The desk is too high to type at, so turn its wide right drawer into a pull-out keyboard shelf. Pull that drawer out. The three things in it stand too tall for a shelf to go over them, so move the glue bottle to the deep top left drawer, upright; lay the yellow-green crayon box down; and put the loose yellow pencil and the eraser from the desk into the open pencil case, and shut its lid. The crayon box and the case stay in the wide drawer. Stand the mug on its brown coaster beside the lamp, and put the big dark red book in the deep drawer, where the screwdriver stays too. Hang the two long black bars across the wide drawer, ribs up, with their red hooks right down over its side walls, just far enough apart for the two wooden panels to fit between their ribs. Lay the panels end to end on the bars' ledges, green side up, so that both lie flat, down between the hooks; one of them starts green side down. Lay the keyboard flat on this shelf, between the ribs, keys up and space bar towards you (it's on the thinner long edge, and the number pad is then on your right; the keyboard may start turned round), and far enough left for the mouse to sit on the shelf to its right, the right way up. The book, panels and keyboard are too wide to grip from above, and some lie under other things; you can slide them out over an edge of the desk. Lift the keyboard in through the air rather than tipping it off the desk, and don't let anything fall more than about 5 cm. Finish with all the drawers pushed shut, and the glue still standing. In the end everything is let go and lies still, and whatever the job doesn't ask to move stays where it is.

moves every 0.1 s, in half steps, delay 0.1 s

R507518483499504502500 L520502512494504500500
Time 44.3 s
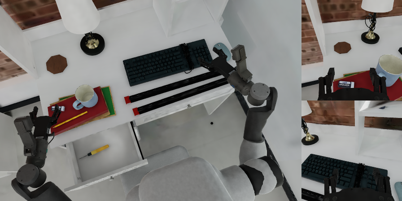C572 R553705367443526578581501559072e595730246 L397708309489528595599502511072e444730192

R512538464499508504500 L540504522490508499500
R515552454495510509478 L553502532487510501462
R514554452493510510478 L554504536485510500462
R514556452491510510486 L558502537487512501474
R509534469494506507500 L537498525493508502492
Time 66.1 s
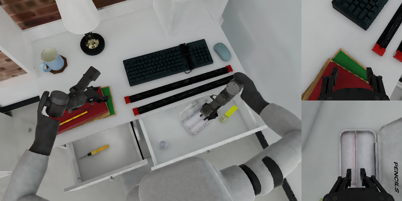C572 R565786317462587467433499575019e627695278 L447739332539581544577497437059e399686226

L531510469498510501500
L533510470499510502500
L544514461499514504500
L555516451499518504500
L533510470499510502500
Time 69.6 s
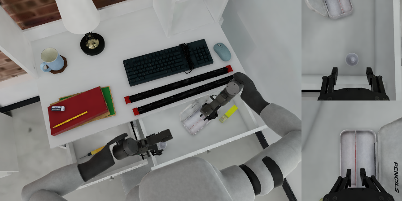C572 R565786317462587467433499575019e627695278 L509766280550585518535499406059e406700230

L504504499
hold
L501500504
L501500504
hold
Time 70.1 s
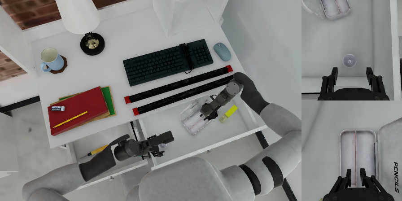C572 R565786317462587467433499575019e627695278 L510766280550585518533501406059e407699231

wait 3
L501518504
L502536507
L509554505
L518562501
L522566502
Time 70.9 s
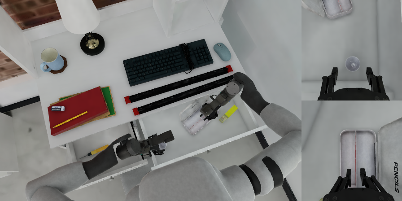C572 R565786317462587467433499575019e627695278 L511774282550585519533502406059e409701233

L522566502
L513540499
L503514497
L501502498498498499462
L501502498498500499462
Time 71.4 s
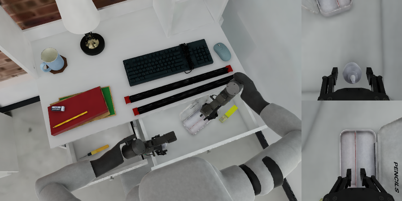C572 R565786317462587467433499575019e627695278 L514783283550585518533501406053e413706235

L501502498498500499474
L500500500500500500485
L500500500500500500485
L500500500500500500485
L500482500
L500462500
L501442504
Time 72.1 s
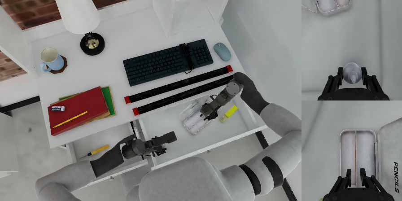C572 R565786317462587467433499575019e627695278 L514782282549585517533500406037e413705235

L501436504
L501432504
L501432504
L500458506
L501484504
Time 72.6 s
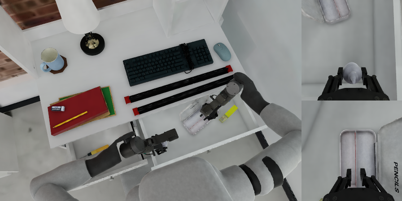C572 R565786317462587467433499575019e627695278 L514767282550585517533500406037e411702235

L499496502
L502496501
L501496502
L501496502
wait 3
L483478493498504499490
L464460488499508498490
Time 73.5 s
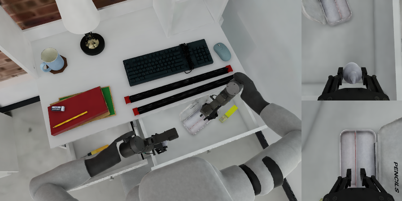C572 R565786317462587467433499575019e627695278 L514766282550585517533500405037e409701235

L444460493501508498490
L434468490500508500490
L430472489500508500490
L456484494
L454502493502502501490
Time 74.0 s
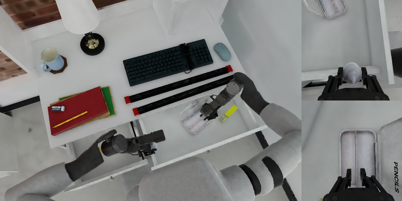C572 R565786317462587467433499575019e627695278 L501757279553584512525498403037e400688227

L442514484500506500490
L426520483499504502490
L450514492
L455526491499502502490
L447538487500506500490
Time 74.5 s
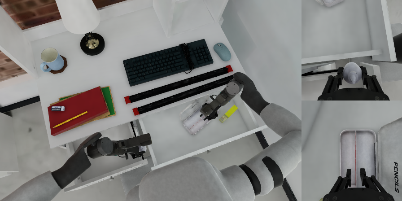C572 R565786317462587467433499575019e627695278 L488760275554583511520499402037e395681217

L434546484499504502490
L458532488
L465538486498504501490
L459552484499508502490
L447564483497508503490
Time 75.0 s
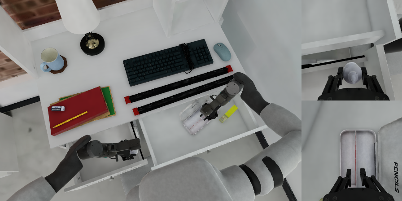C572 R565786317462587467433499575019e627695278 L476769273554584509514501401037e394680212

L466542486
L474546489499504504490e504518495
L475560487499506502490e507526498
L471568486498506501490
L482572491
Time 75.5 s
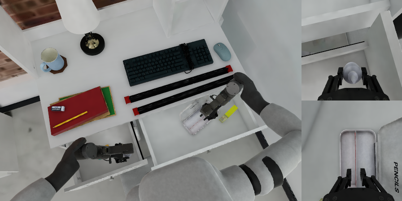C572 R565786317462587467433499575019e627695278 L469781271553584506509501400037e395683211

L494576492
L500562492
L498556493
L497558495
L498538493
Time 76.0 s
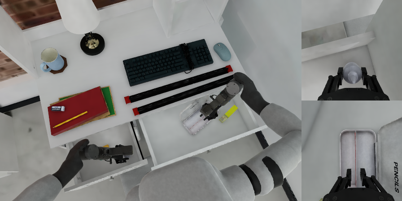C572 R565786317462587467433499575019e627695278 L468796271553585505508501400037e397689215

L498516491
L499506496500500500521
L497504495500500500521
L497504495498500499516
L497504495
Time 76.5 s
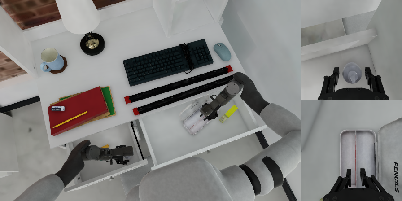C572 R565786317462587467433499575019e627695278 L468799271553585505508501400055e398691216

L499504498
hold
hold
L488482497
L476462497
L464444502
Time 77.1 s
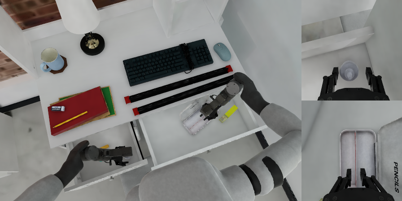C572 R565786317462587467433499575019e627695278 L467798269553585503508499400057e398690215

L461434506
L459432505e486464454
L459430505e490466456
L476460504
L493486504
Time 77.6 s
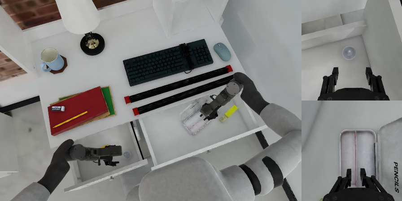C572 R565786317462587467433499575019e627695278 L456782268553585504508499400057e394681206

L501496504
L501496504
L499496504
L499496504
hold
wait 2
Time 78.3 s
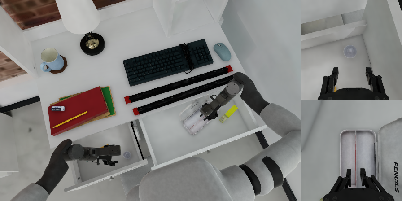C572 R565786317462587467433499575019e626695278 L457782269553585504508500400057e394681206

hold
R501514502
R500526506
R498532501
R496530499e492502514
R498524499e494494515
R502518499
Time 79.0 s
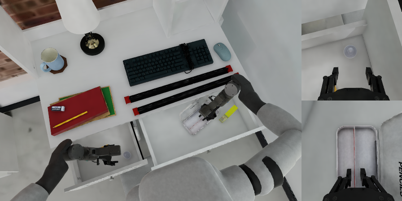C572 R565793318462587468433499575019e624697280 L457782269553585504508500400057e394681206

R500516500
R497516497
R498508499
Re500494506
R499502498501500498481
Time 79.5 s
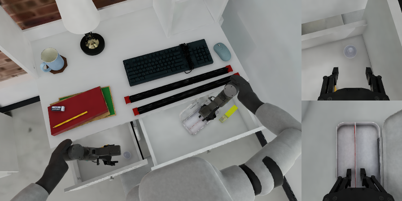C572 R565795318462587468434499575019e623697281 L457782269553585504508500400057e394681206

R501502496501498498481
R499500498500498500491
hold
hold
hold
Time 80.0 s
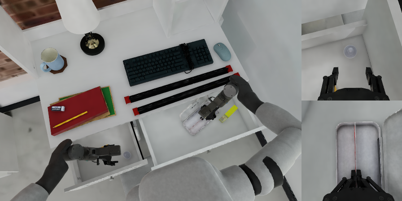C572 R565796318463587468433499574002e624697281 L457782269553585504508500400057e394681206

R498492501
R498484499
R500488500
R503496503
hold
hold
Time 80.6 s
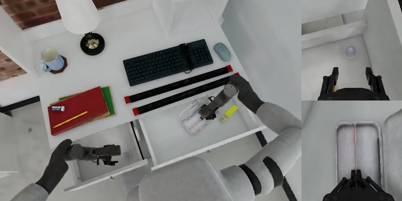C572 R565794318463587467433499574002e624696281 L457782269553585504508500400057e394681206

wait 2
R480498484500506500499
R459498468500512500499
R445498451500512500499
R444498449500512500499
R458498459499506502499
R459500460498508501499
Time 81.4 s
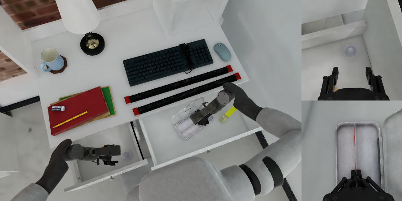C572 R554793310460587472441499581002e626695278 L457782269553585504508500400057e394681206

R452502457498512499499
R458500459500508500499
R456500458499508502499
R449500452498512499499
R456500456498508501499
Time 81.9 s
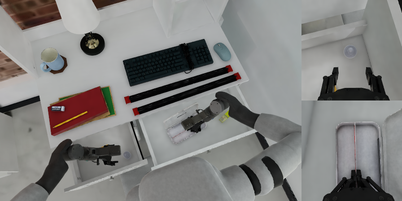C572 R543793302458588477450499586002e627696276 L457782269553585504508500400057e394681206

R452498455499508502499
R448500454500512500499
R452498455498508501499
R464506465498506501499
R465514469500506500499
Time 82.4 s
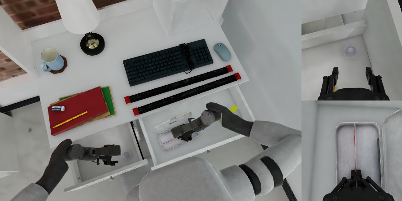C572 R531794292455587481459499591002e625700274 L457782269553585504508500400057e394681206

R478510475
R491502487
R501502498500500500515
R501500498500500500515
R501500498500500500512
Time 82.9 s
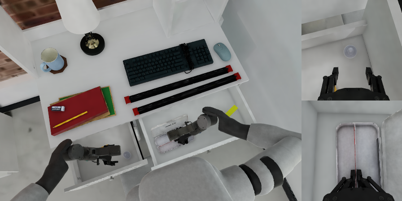C572 R528795289455587481460499592009e624703273 L457782269553585504508500400057e394681206

hold
hold
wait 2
R500476500
R500450500
R498428501
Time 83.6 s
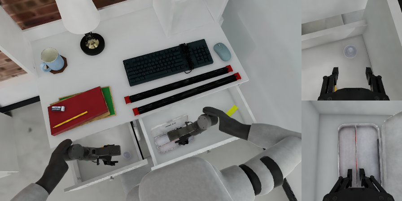C572 R528790288455587481460500592016e625701273 L457782269553585504508500400057e394681206

R497418503
R497448503
R499482504
hold
hold
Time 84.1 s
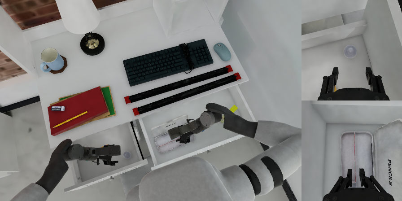C572 R528780289455587481460499592016e628696274 L457782269553585504508500400057e394680206

hold
hold
R523488508501492490532 L490478507499502502500
R547474517503482480533 L477456514498504501500
R555468532505482483521 L470444527499504502479
R555470532499484487505 L467444530499502502479
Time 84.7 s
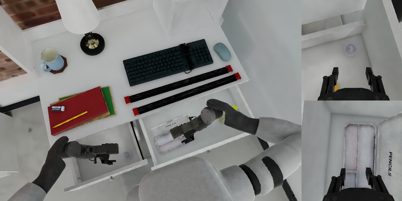C572 R535777291464591478453503588045e629693276 L454776270553585501506498400053e394679205

R558474537499486487500 L467444530497502503487
R539482532500492492500 L473462523
R539480530500492492500 L473462528
R551476533498488491500 L469456529498502501500
R559472542499488489500 L463450537
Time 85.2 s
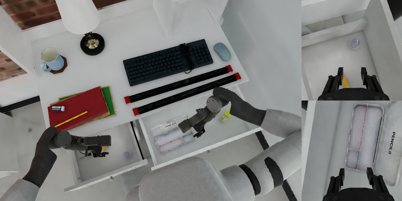C572 R547770297476593472443509582047e630687279 L447764276552585498503495400037e393676206

R541482530500494494500 L473464528
R539482530502494494500e506470508 L472468527499500502500
R552476531498490491500e506466510 L466462532
R561474536499490489500 L460456545
R540482526500494494500 L470470531
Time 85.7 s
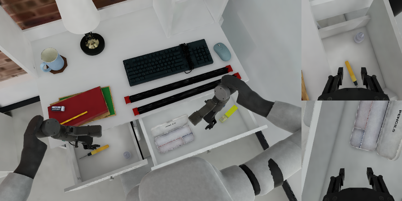C572 R560764305486594470437515576047e632679280 L439753283551586496502494400037e393674210

R543484523504494495500 L469472531501500502500
R558482524504490495500 L461468537e500480529
R566480531504490493500 L453462547503500503500e500462537
R547488524504494495500 L464476531
R548496520504498501500 L462478531502500507500
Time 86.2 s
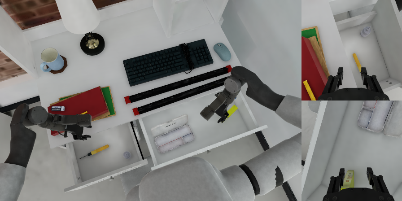C572 R573760311493595471432516571047e634670280 L430745292550586497502495400037e393669217

R561502521505496505500 L455478535502500507500
R572502526507496504500 L446472543504500507500
R547502517506498502500 L461482528505500505500
R547512519506502510500 L457488527504500509500
R554522523505500518500 L449490533504500509500
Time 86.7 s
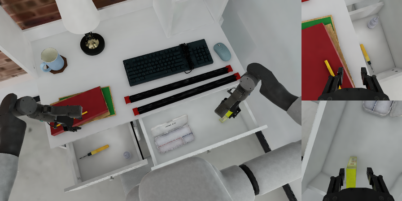C572 R587760317487596477428507569047e637665274 L419740300545589499501499400037e394661224

R572528524504504516500 L442484542505502512500
R548520515503504511500 L457490527504500509500
R524510505 L455496527503500511500
R504504499 L443502534502500515500e516482540
L440502537502500515500e520480547
